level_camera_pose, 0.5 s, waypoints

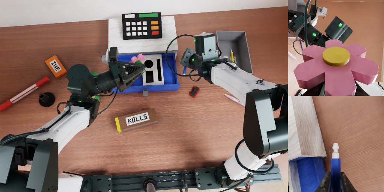R 185 702 411, -12 78 62, 92 32 -22, 10. L -11 533 274, 92 -1 38, -1 -100 -1, 18. Camera 786, 0 95 32, 100 0 0
R546676353488578562592532478010 L497633319592499538499400499018

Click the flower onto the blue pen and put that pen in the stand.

R532655330435544562548587489000 L499634319593499538499400501000
